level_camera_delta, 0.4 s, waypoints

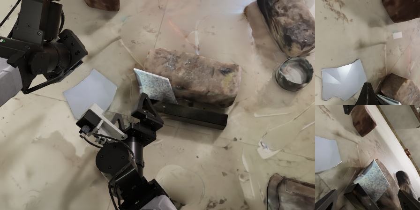R -59 646 244, -3 28 96, 65 -73 23, 91. L -184 630 365, 17 85 50, 77 -43 47, 0. Camera 755, 0 93 36, 100 0 0

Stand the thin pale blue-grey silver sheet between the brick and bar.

R468490487511470467501 L499515509476456499500
